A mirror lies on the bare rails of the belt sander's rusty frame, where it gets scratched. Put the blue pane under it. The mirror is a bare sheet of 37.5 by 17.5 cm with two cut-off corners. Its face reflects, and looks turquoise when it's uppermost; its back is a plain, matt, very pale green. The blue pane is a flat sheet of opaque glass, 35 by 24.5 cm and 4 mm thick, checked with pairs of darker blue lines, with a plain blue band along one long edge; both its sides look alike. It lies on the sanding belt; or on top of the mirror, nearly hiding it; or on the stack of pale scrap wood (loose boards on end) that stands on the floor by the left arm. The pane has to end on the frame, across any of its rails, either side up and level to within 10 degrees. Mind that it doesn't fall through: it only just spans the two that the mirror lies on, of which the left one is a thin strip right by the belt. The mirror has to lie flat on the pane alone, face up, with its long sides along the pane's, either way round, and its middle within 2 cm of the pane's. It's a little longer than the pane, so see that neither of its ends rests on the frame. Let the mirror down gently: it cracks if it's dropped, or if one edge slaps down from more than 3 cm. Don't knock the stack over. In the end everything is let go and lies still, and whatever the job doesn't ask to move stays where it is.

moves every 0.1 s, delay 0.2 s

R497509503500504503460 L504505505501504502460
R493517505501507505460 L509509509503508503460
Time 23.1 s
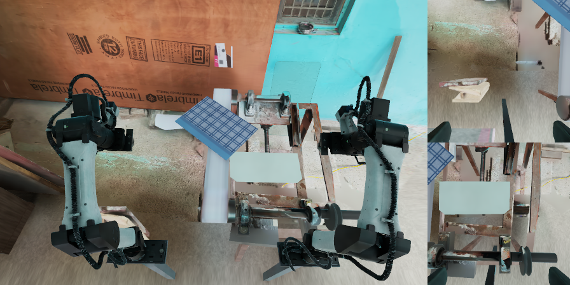C556 R596663358501589546600501497094 L419662364501588547600500498094

R485537511502516512478 L518520521507518507478
R478548517505523516500 L527525531511526511500
R474555523509530520500 L533526540516533513500
R473555531511536522500 L535524547521536515500
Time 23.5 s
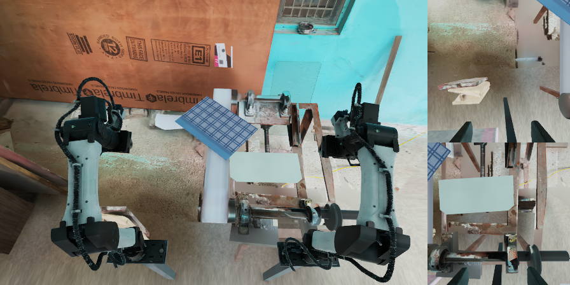C556 R593674359498591541599507490054 L423669366504589545599501488054

R474555537513539524500 L535522551523538515500
R474553540515541525500 L537520553525539515500
R475552542515542525500 L539518555525540514500
R474552544515542525500 L542523557523541513500
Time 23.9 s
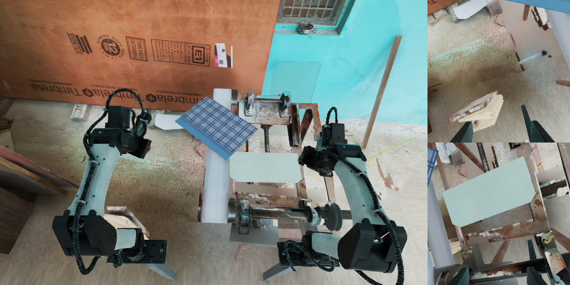C556 R583699363492590542589525462054 L434683376511586550588515455053

R474554547515542526500 L545527556522542513500
R475557546514542526500 L546528554522543513500
R477555542514542525500 L547526552522544512500
R479551541516540525500 L548525552522544512500
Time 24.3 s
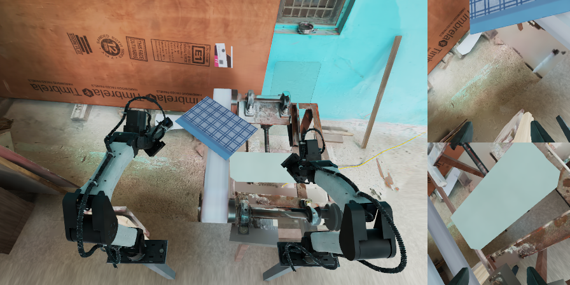C556 R574722370491587549562544435054 L445696389521580557562534429053

R485547532516536522500 L549526550522544512500
R492544524516532520500 L550525549522544512500
R497537516515527517500 L550520550523545511500
R498532512514522514500 L550514551524545510500
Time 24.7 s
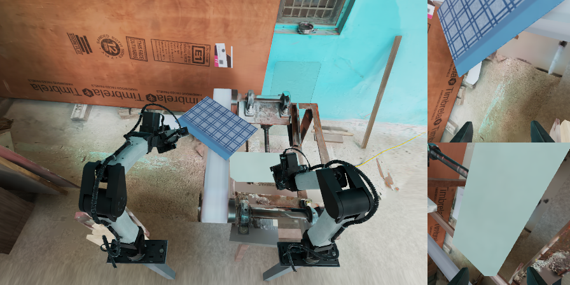C556 R568746375493583555528554421054 L457711402533577554525548416053

R499522511514518511500 L544513545523544509500
R499517510512514509500 L540517536521543510500
R499507510511511507500 L532518524518539509500
R500502509509508505500 L526518516516536508500
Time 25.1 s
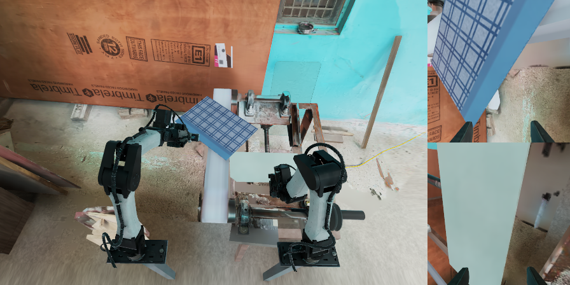C556 R568761374495580560506560420054 L468722415546574550485561422053

R500498507507506503500 L521511509513529505500
R501498504504504502500 L517504507510522502500
R502500501502503501500 L514499504506515500500
R502501499 L512496504504510498500
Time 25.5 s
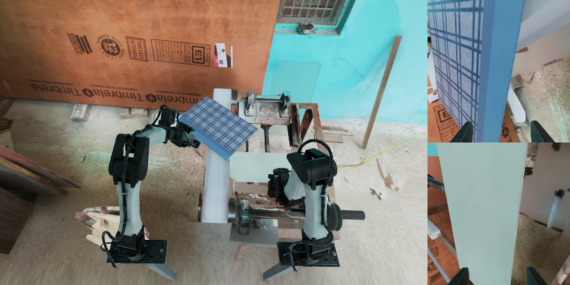C556 R567763377495575566498566425054 L473729420553573544458567439053

R502502498 L510497502502507497500
R503503497 L509499500500505497500
R503503497 L508500500500504497500
R502503498 L508500500499504497500
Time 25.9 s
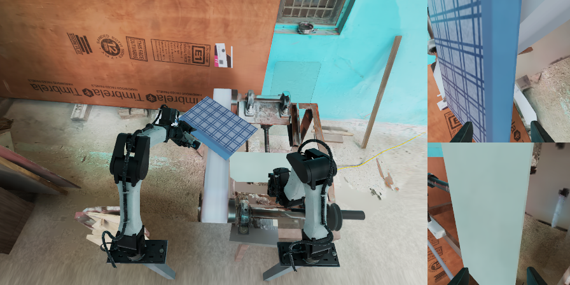C556 R567762377495574568496568426054 L474729421555572544453569445053

L507500500499503498500
L505500500
L503500498
L502502497
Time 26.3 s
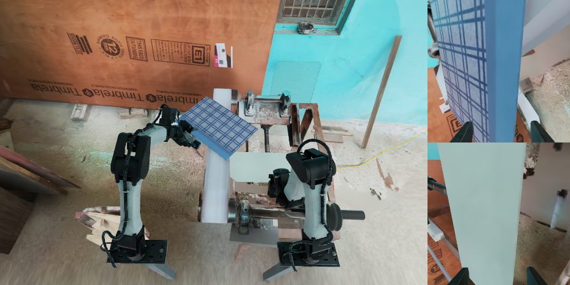C556 R568763377496574567496567426054 L476729422557570543453570447053

L501502497
L500502498
hold
hold
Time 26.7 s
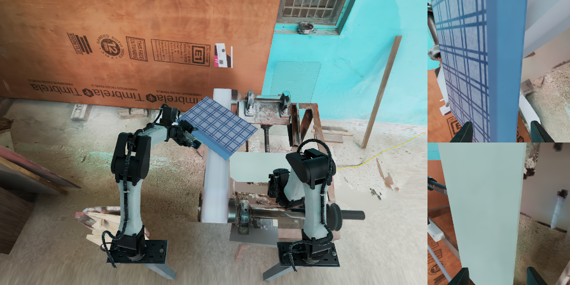C556 R568763377496574567496567426054 L477729421558570541453570447053

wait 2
R500501499 L500502501
R501502497 L501505501501500500500
R502507498500499501500 L504510502
R502510498500499502500 L506514504502501499500
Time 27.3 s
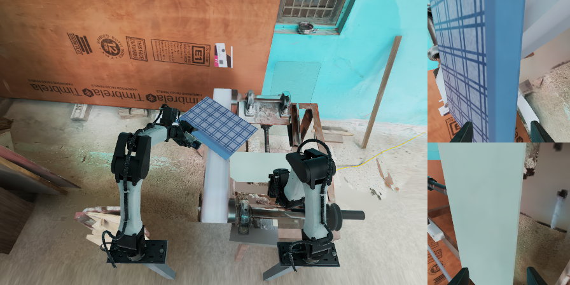C556 R568763377496574567496567426054 L477729421558571541453570446053

R501515502501499502500 L509515507503501498500
R498515508503498503500 L511513510505500498500
R497512516505499503500 L514507515506500497500
R496508523507499503500 L517501519506499497500
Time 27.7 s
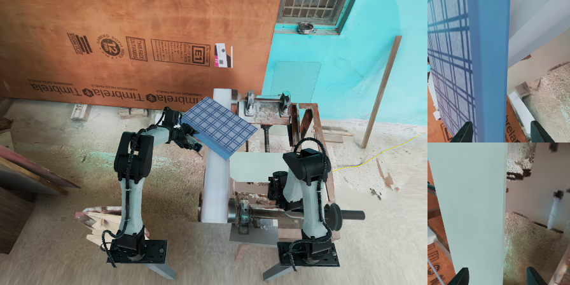C556 R568768375497575566496566425054 L478735420558572539452568445053

R496503527507499503500 L517498521506499497500
R497501526507499502500 L515496520505498497500
R499500521505499502500 L510496516504497498500
R499500516504498501500 L506497513503497498500
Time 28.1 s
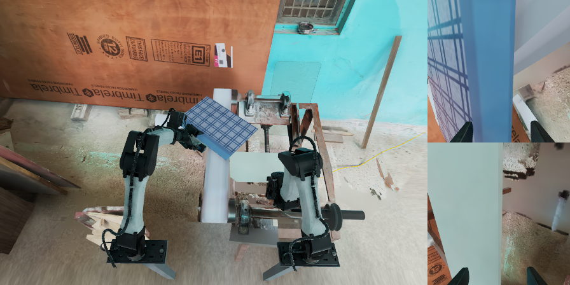C556 R567773380496573569495569427054 L483738423560570539452570448053

R500501513503498501500 L503497511503497498500
R499501513503498501500 L502497511503497499500
R499501513502498501500 L502497510503497499500
R499500511502498501500 L502496509503497499500
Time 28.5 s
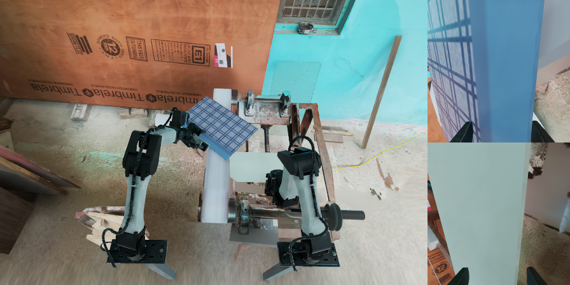C556 R567774384496570571494571430054 L485739425561569539452571449053

R500500510 L501497508503497499500
R500502508 L500497508503497499500
R500502507 L499497508503497499500
R500502505 L499496508503497499500
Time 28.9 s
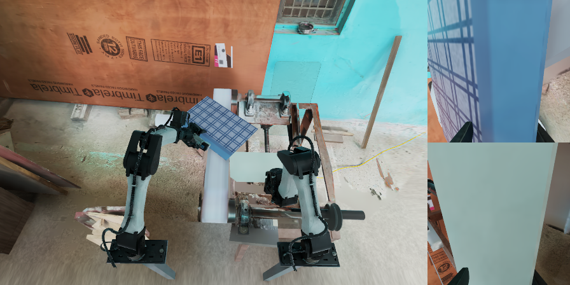C556 R567774387496568573493572431054 L486739426561569539452572449053

R501502502 L499497507502497499500
R501503501 L499498505502497500500
R500502501 L498500503
R500502501 L498500502
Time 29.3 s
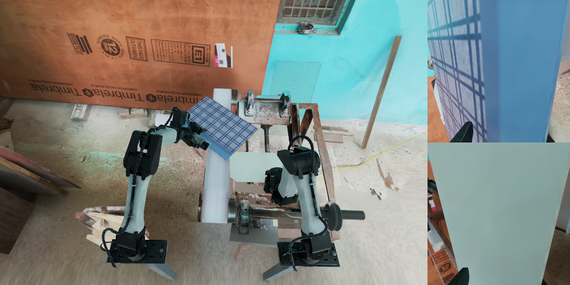C556 R567774388496568573493573432054 L486738427561567542454573450053

R500502501 L499502500
R500502500 L499502498
L500502498
L500502498
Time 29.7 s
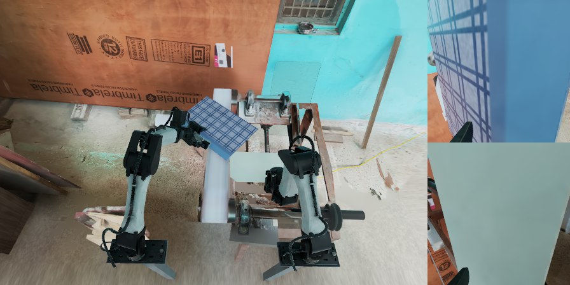C556 R567774388495568573494573432054 L486737428560567544455574450053

L500502498
L499502498
L500502498
L500501498
R500501499501500500460 L499502497499501500460
R500501498501500500460 L499503497499501500460
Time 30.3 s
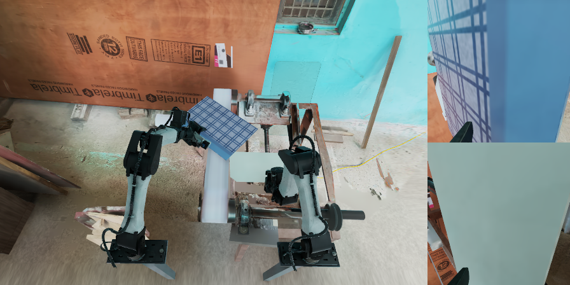C556 R567774388494568573495572431054 L486737428560567544455574450053

R500495500503500500465 L499498498500501499462
R501500493499501500475 L496501492497499500467
R502500487496501500479 L495498489495499500469
R503497484495501500480 L494493487495499499470
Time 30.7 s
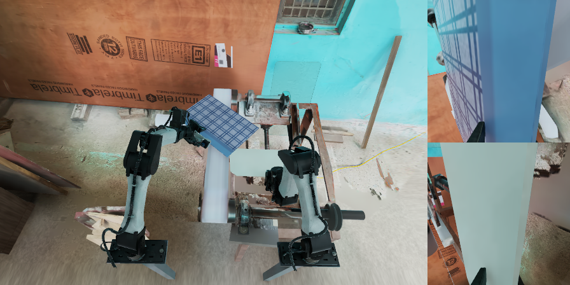C556 R567771391494562578495578438021 L487735430562563547456578455030

R503489485496501500481 L494484488496499498471
R503482488497501500482 L495477488496498498490
R504479490498501500484 L496473489496498497474
R504481490497501500488 L496472490496498497477
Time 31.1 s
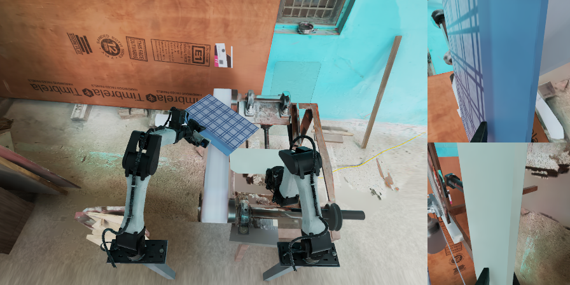C556 R567765392494558581495581442014 L487732431564559549457580459025

R505482490496501500492 L497472492496498496480
R506485488494501499495 L498473493496498496484
R508479488494501500500 L498473494495497496487
R509470491496501500500 L499470496494497496490
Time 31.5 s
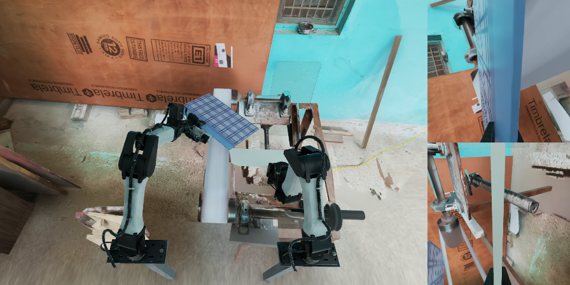C556 R568755394495552585494585447004 L489721432568552552461585466012

R511456490 L499464496494497496492
R512441492 L500458495494497496493
R517424496505500500496 L497452491492497497500
R520409504510499501496 L497438488494497497500
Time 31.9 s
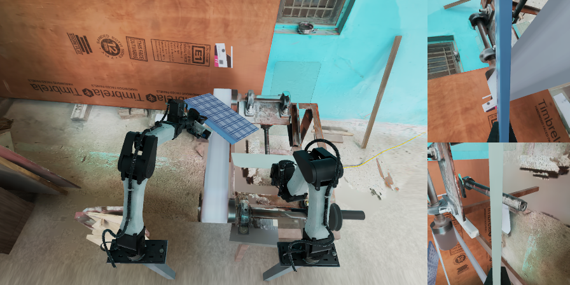C556 R571751388496562578494578438004 L491714433570547554464588469005

R529396512515500502496 L497428481496496497500
R536391514518500502496 L499422474498496497496
R546399508515504501496 L503418465501494497496
R552406504512507500496 L506416457504493496496
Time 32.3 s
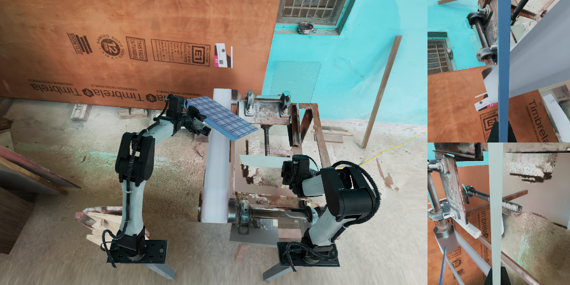C556 R580735382497568573492573432004 L490709431567553552464584460004

R558414498510512499496 L511414452507493494496
R562418493509516499496 L515411453510493493496
R566420490508518498496 L521412457513492491496
R569420489508520497496 L524412461516492490496
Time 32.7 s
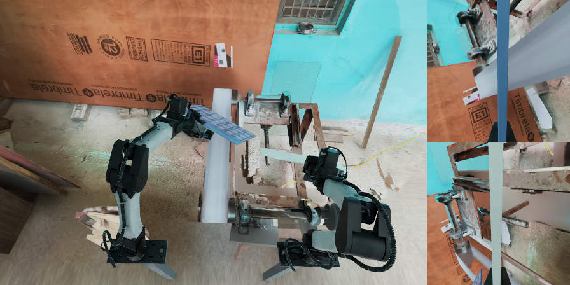C556 R600719375507571570480570431004 L490703416558563552462577449004

R571418489509521495496 L527412464518492489496
R571416489509521493496 L528411467520492489496
R572416488509520492496 L527410471521491488496
R574418487507521491496 L525409474522491487496
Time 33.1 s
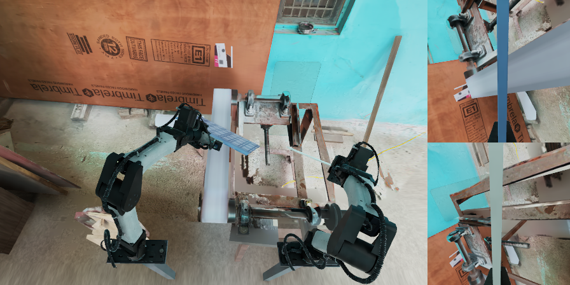C556 R622709365522579558460561432004 L495700399551568552462572442004

R572426488505520490496 L521409481522491485496
R568435488503519491496 L517409489523490484496
R560442488503517490496 L512409500524491483496
R554444489503515490496 L508410508524491482496
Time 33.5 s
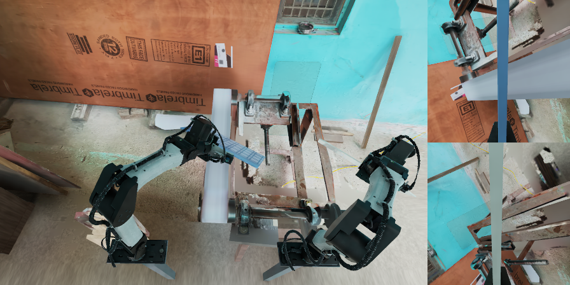C556 R643695357534581547444558441004 L503698384545572553460569440004

R546446493504512489496 L505410515525493481496
R540447496505510488496 L504410518525493481496
R532451500507507487496 L504410519525495481496
R525454503507506487496 L505411519525495481496
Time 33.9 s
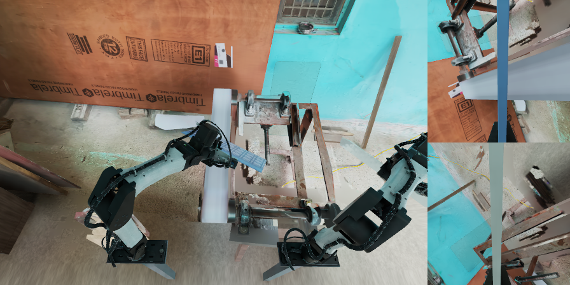C556 R657689350538585536434552446004 L504698380542573554460568439004

R520457506508504487496 L506411518525496481496
R518458508509503486496 L506410518525496481496
R517458509510502486496 L507413518524497481496
R518458509510503485496 L509420517522498481496
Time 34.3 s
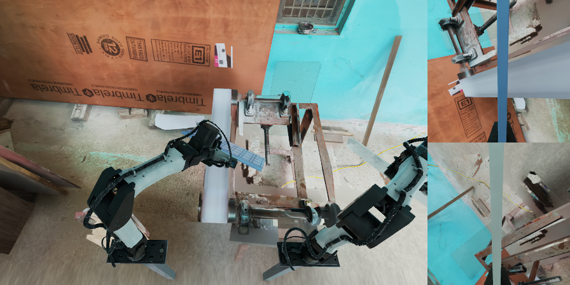C556 R660688348539587532431550447004 L503697381541572556462569439004

R518458509510503485496 L511431516520499483496
R518457509510502485496 L513443516517500485496
R517459509510502486496 L514454517515500487496
R515464509509502487496 L513463515512500489496
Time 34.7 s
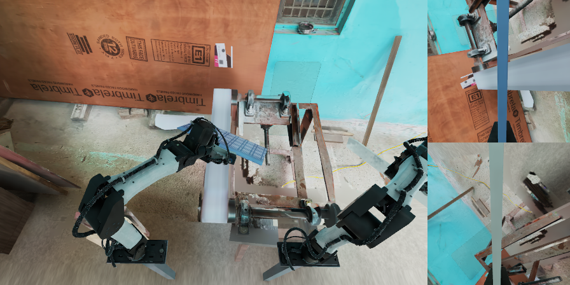C556 R660687348539586532432550447004 L502686381543565563467576444004

R511472507508501489496 L511471512510500491496
R507479505506501492496 L508478509508500493496
R504485504505501494496 L507483507507500494496
R504491503503500497496 L505487505505500495496
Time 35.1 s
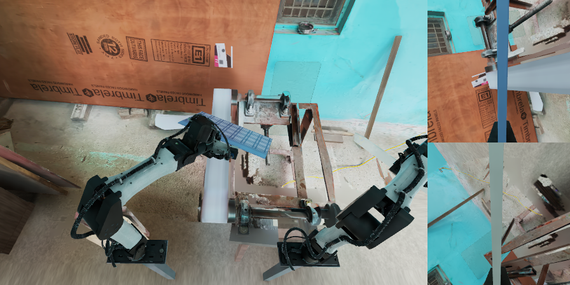C556 R663681349546582535435558450004 L504680383547558567472581449004

R503496503 L504490505504500496496
R501499502 L503491504504500497496
L504491504504500497496
L504491504504501497496
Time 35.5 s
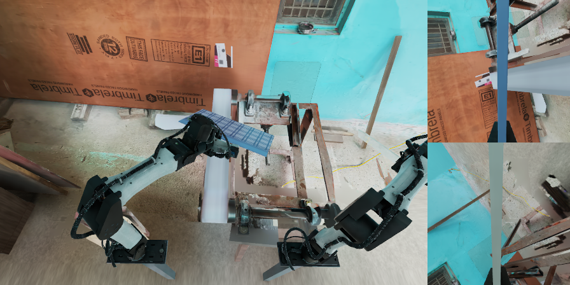C556 R664678350550579537437562453004 L505678384548556568473583451004

L503491504504500497496
L503491504504500497496
L504491503504501497496
L503491504504500497496
R500502501 L504491504504500497496
R500502501 L504491503504501497496
R500502501 L503491504504500497496
R500501501497496499496 L511491504504501496496
R500501501493492499496 L519491503504501496496
R500500501487485498496 L538493503505501496496
R499503500482480498496 L556495503506501495496
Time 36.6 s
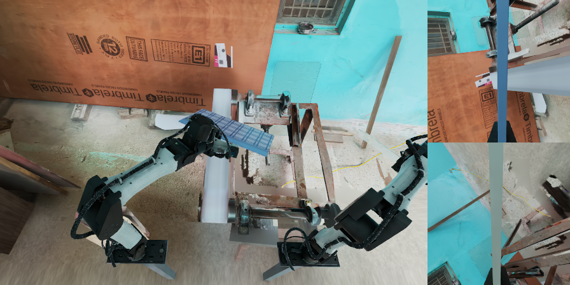C556 R664677350550578537438562452004 L505678384548556568473583451004

R497511498476474499496 L571501506506501495496
R493519496471470501496 L577510508504501495496
R490522494467465502496 L575519509503498496496
R489521493466461501496 L570524510503496497496
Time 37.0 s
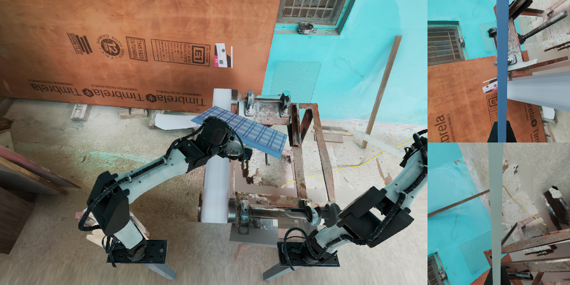C556 R667671352551578538453561436004 L520675381552551569473586456004

R488520491465456500496 L565529511503493497496
R487520490464452500496 L562532511503491497496
R486521490464449500496 L556539511502488497496
R486523490464446499496 L552544510502486497496
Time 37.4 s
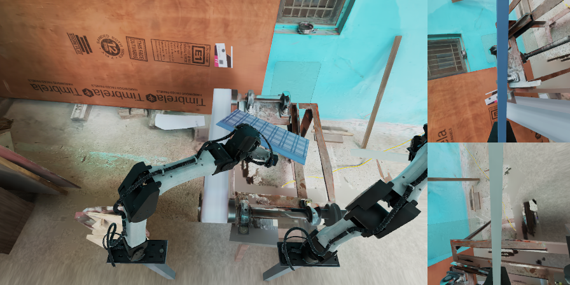C556 R667670352544584533484543411004 L542682380554550568473586458004

R484525489465443498496 L540554509502482498496
R484525488465442497496 L530563509501480499496
R484525488467441495496 L519572509501477500496
R486524489469440492496 L511576510500476501496
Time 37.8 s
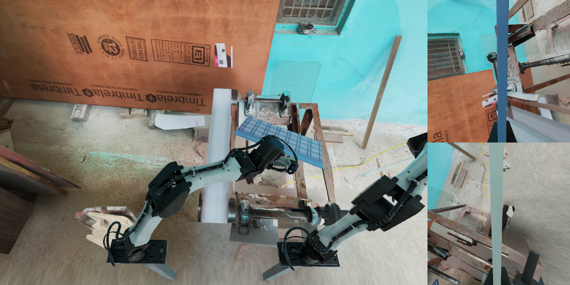C556 R667669353539588529533516407004 L559693379550549572477587457004

R487524490470441490496 L505577510500476503496
R488525491472442487496 L502575508500477504496
R488526491474444485496 L497570507500478505496
R488521491476446482496 L492569505500479508496
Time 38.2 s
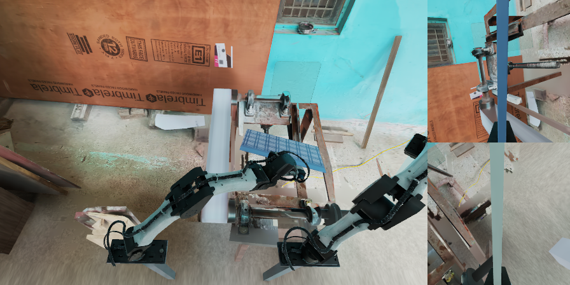C556 R667670352538589527577487437004 L566713379539551577484586451004

R489511491480449478496 L485564503499480510496
R491504493483451476496 L479562503499481512496
R493503494485456475496 L473554502499483514496
R495506496485460476496 L471547502500485515496
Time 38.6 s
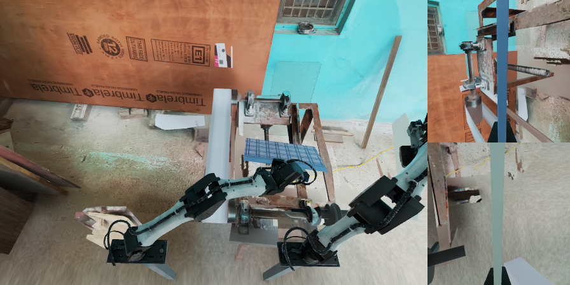C556 R665676351539588528592464486004 L572725380532551580493585448004

R496509497485465478496 L471540502501487515496
R497510497486469480496 L472534502502489515496
R498509498488474483496 L474532502502490514496
R497507498490478485496 L474532501503491514496
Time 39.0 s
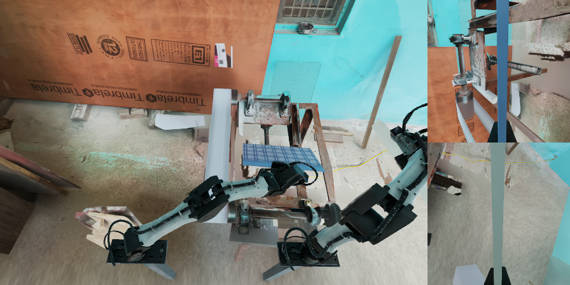C556 R665676350547581534579444525004 L571730380527554580496583445004

R497505498493486490496 L474532501503491515496
R497504497495491494496 L474533501503491515496
R496505497497495497496 L475532501502492514496
R495506496497497499496 L477526501502493513496
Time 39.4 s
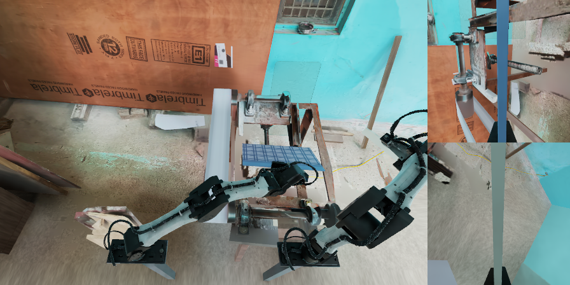C556 R665677350550578537565437543004 L571731380525554580497584445004

R494507495 L481515501502494510496
R494507495 L487502502503495507496
R494507495 L492493503503496503496
R496505497 L497491503503498500496
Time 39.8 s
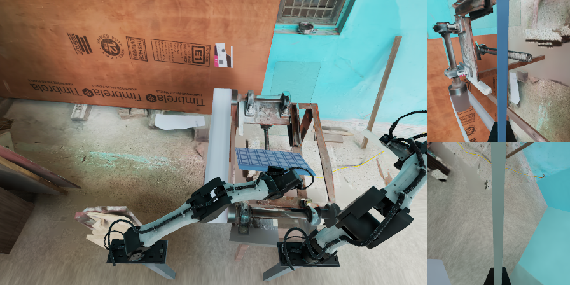C556 R665677350551577538562437546004 L566740380516557581490582444004

R498503498 L499492502
L500494501
L501495500
L501495500
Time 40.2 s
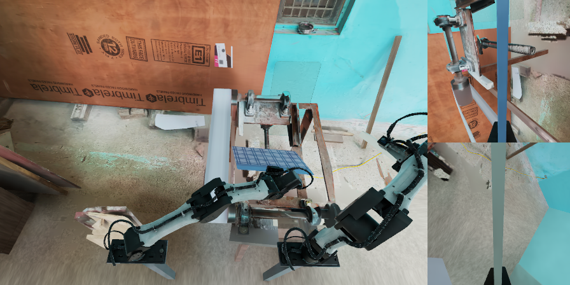C556 R664678349550578537562437547004 L564739381513555583489584446004

L501495500
L501496500
L501496500
L500496500
L500495500
L501494500
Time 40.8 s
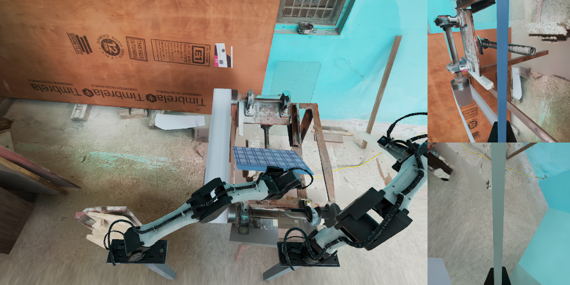C556 R664678349550578537562437547004 L564740381513555583490584446004

L502492500
L502491501
L502491501
L502493502501500498496
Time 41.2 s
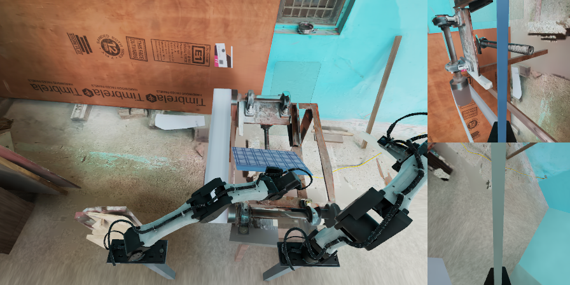C556 R664678349550578537562437547004 L564740380513555583489584446004

L501495503502501497496
L500500505503501496496
L499504507503501495496
L500507508503501495496
L501508506502501495496
L503505505502501496496
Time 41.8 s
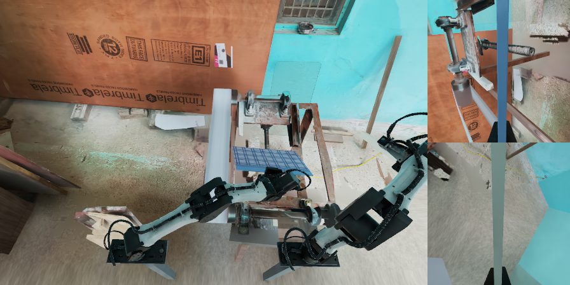C556 R664678349550578537562437547004 L563741380515553583490585448004

L503502506501500496496
L503500506501500496496
L502501505
L501502505
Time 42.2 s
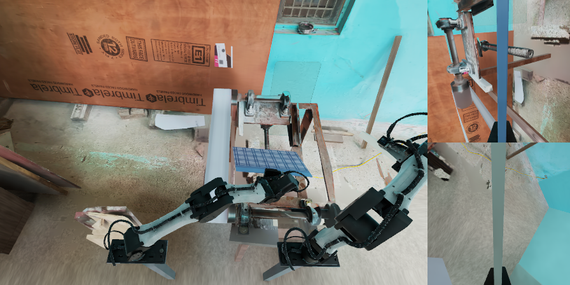C556 R664678349550578537562438547004 L564743380517552584491586449004

L500503505
L500504505
L500504504
L500504503
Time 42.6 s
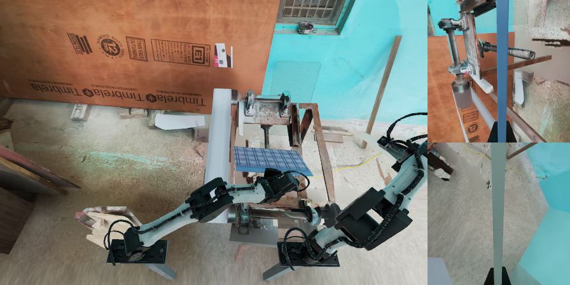C556 R664678349550578537562438547004 L564742381518551584492586450004

L500505502
L500505500
L501506499
L501506498
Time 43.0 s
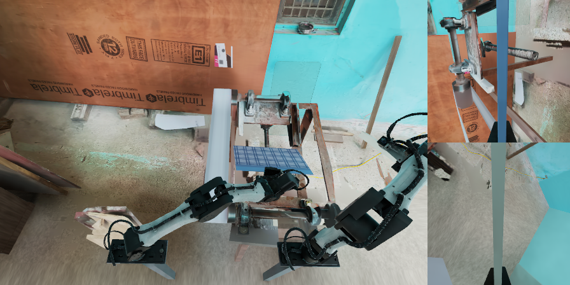C556 R664678349550578537562438547004 L564742382517550585494586450004

L501505498
L501505498
L501507498
L500507498
L499509499498501501496
L498512499
L497515499498500502496
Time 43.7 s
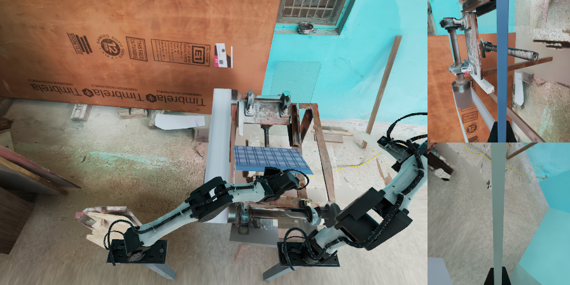C556 R664678349550578537562438547004 L564742382518550585494586450004

L496517499498500503496
L495517499498500503496
L495518499498500503496
L495518499498500503496
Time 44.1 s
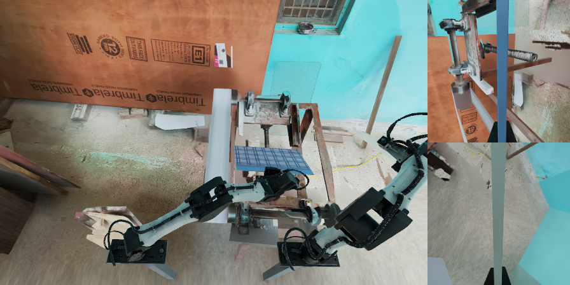C556 R664678349550578537562438547004 L564742382519551584494586449004

L494518499498500503496
L494518499498500503496
L494518500498499503496
L494517500498499503496
L495517500498499503496
L495516499498499503496
L495516499498500503496
L496515499498500503496
L497511499
L498506499
hold
